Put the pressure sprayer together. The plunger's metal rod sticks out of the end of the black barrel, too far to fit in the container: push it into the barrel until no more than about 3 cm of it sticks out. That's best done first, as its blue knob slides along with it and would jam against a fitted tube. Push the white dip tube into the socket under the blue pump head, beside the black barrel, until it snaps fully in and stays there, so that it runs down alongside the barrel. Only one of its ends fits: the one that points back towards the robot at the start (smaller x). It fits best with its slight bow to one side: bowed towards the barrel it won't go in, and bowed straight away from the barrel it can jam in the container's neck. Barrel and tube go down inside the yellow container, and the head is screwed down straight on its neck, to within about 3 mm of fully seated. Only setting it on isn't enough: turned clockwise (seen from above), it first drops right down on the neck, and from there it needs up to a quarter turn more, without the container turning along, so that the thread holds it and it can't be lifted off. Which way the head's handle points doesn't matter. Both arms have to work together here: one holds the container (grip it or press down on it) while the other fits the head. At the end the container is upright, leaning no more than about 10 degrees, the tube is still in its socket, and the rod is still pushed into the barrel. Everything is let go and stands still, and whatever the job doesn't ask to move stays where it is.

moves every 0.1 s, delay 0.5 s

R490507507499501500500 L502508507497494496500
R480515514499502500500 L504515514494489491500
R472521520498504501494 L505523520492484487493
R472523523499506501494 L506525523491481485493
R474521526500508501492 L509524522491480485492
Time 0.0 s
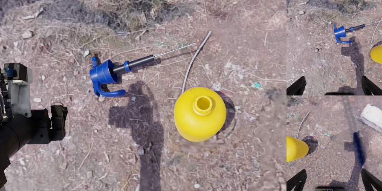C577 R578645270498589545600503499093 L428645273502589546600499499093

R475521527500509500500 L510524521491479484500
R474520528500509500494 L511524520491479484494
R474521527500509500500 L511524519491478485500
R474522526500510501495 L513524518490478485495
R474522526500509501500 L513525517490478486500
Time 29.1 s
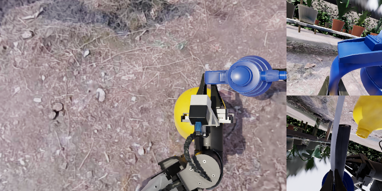C577 R545651291410533529484537408004 L515646290504487599596473492014

R499498501501501499507
R497496502
R497495502502501499500
R496495501502501499500
R497495501
R497496500
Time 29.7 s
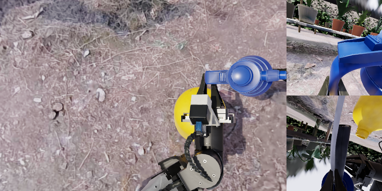C577 R545651291410534529484537409004 L515646290504487599596474493014

R498496499
R498496499
R498496499
R497494499
R497492498
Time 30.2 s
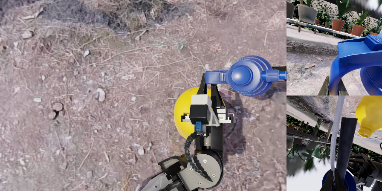C577 R544648291411534531484540410004 L515646290504487599596474493014

R497493499
R497493498
R497493498
R497494499
R496492498
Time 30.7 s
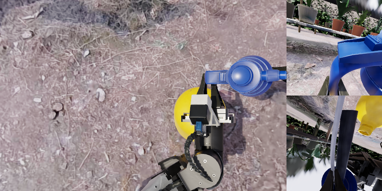C577 R542646291411534531484539409004 L515646290504487599596474493014

R495491497
R495490496
R495490496
R495489496 L501502500
R494489496 L501503500
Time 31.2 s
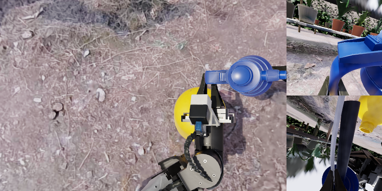C577 R542645290412535531484539409004 L515646290504487599596473492014

R493488495 L501504500
R492487494 L501505500499501503490
R492488494 L501505500499501504490
R493489494 L502506500499501505490
R494491494 L502507500499501505490
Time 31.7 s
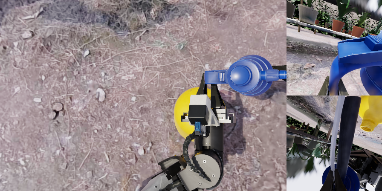C577 R541643290412536532483540410004 L515645290504486599596471492014

R496496496 L502507500499501505490
R498499497 L502507500499501505490
R499502498 L503507500499501505490
R500504499 L503507500499501505490
R501505499 L503507500499501505490
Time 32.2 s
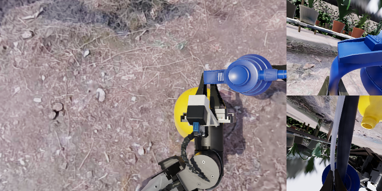C577 R540641290413537532483540410004 L514644290503486599595470492014

R500505499 L502507500499501505490
R500505499 L502507500499501505490
R500505499 L502507500499501505490
R500505499 L502507500499501505490
R500505499 L502507500499501505490
R500505499 L502507500499501505490
R500505499 L502507500499501505490
R499504499 L502507500499501504490
R499503498 L502507500499501503490
R498503498 L502506499499501503490
R498503499 L502506500499501503490
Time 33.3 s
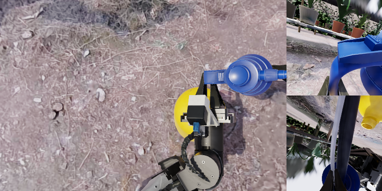C577 R541641290413536533483540410004 L514644290504486599595471492014

R498503499 L502506500499501503490
R498503499 L502506500
R498503499 L502506500
R498503499 L502506500499501503490
R498503498 L502506500
R498503499 L502506500499501503490
R498502499 L502506500
R498502499 L502506500
R498501499 L502505500
R498501499 L502505500
R498501499 L502505500
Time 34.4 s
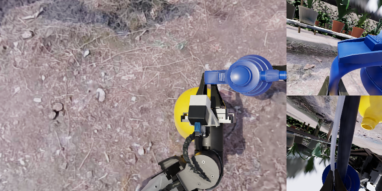C577 R541641290413536533483540410004 L514644290504486599596472492014

R498501499 L502505500
R498501499 L502505500
R498501499 L501505500
R498501499 L501505500
R498500499 L501504500
R498500499 L501504500
R499499499 L501503500
R499499499 L501503500
R499499499 L501503500
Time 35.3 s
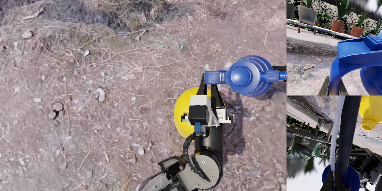C577 R541642290412536532484540410004 L515645290504486599596473492014

R499499499 L501503500
R499500499499500501515 L501503500
R500501499499500501515 L501503500
R501503500499500501519 L500503501
R504507502499501499510 L497498500500499497490
R519505503502502499512 L497496500500499496490
R534503503505502500507 L497496500500499496490
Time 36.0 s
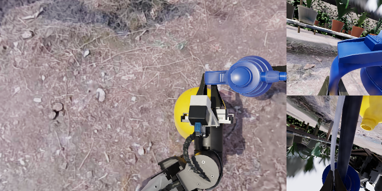C577 R541642290412535532484541410007 L515645290505486599596473492014

R538501502506502500500 L496495500501498496490
R528510502502500501513 L489479497499496497490
R513519498497497502513 L482465494497494500490
R505525497493496503507 L475452493495492501490
R498531497489496504512 L469434491496489500490
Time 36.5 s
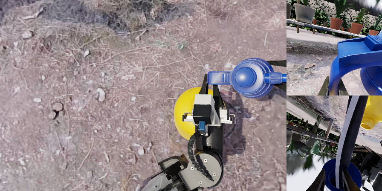C577 R543642289410532531484542411034 L516648290507489599597479490014

R490536495485496504512 L466429491495488499490
R487537493484496504507 L467439491494488501490
R484540492481496504513 L467451491492488504490
R482542492481495504512 L466458492491487506490
R485539493482496504507 L467463492492487505490
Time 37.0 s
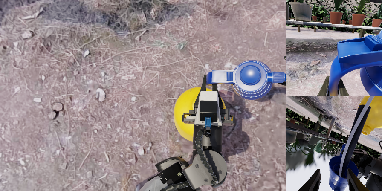C577 R550647290409528530484543411049 L515646290507496600599490492014

R484539491481496503512 L464462492493487505490
R485537489481497503512 L463463492494486504490
R485535487482497502507 L463464492495486504490
R491526491485498501500 L469471494498487500490
R493522493486499500512 L472480497498488500490
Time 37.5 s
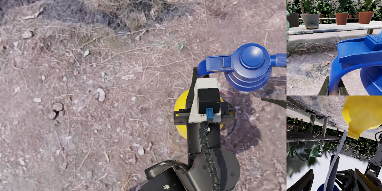C577 R544660287405525519487525404069 L508628288499507600600502501014

R494520493487499500512 L475486499499488501490
R493521490486498500507 L476484500500488500490
R494519491487498500500 L476479499502488498490
R495517492488499500500 L476476499504488496490
R496515492489499499500 L476475500505488495490
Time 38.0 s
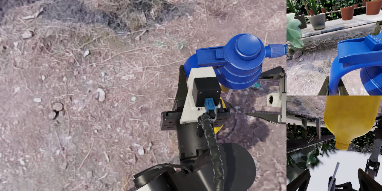C577 R538671283403522510492509401084 L502618286492517598599514506014

R496515493489499499500 L477475500505488494490
R497514494489499499500 L477475501506488494490
R497515494489499499500 L478475500506488494490
R498514494489499499500 L479477500507489494490
R499511495490499498500 L481477500508489493490
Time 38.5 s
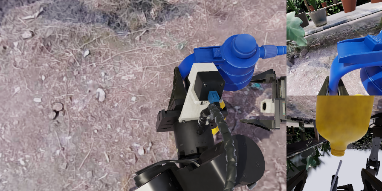C577 R535676280402521507493501400093 L499619285488524596597525506014

R499509496491500498500 L482478501508489492490
R500508496492500498500 L482477501509490492490
R500507496492500498500 L483476501509490491490
R500506496493500498500 L483476501509490491490
R501506496493500498500 L483476501509490491490
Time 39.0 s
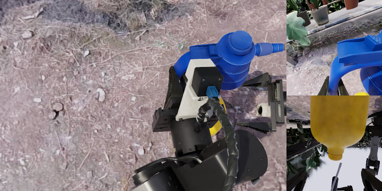C577 R534678279402520505495497400093 L498618285485527595596528507014

R501506496493500498500 L483476501510490491490
R500505496493499498500 L484476501510490491490
R500505496493499498500 L484476501510490491490
R500505496493500498500 L484476501510490491490
R501505496493500498500 L484476501510490491490
